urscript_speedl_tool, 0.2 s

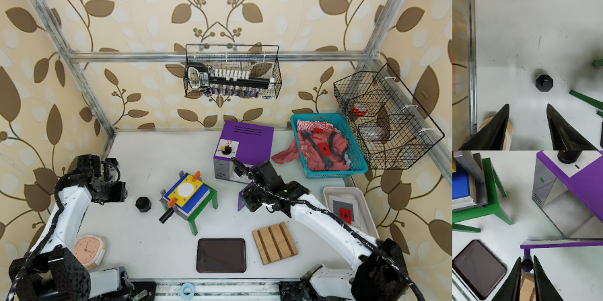R 61 743 403, -40 80 45, 76 1 66, 16. L -402 759 416, 0 92 39, 100 0 2, 55. Camera 907, -1 78 63, 100 1 0

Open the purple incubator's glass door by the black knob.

speedl(in_tool([-0.147, 0.051, -0.099, 0.51, 0.04, -0.71]), a=5) # right
rq_move(229) # right
speedl(in_tool([0.000, 0.000, 0.000, 0.00, 0.00, 0.00]), a=5) # left
rq_move(103) # left
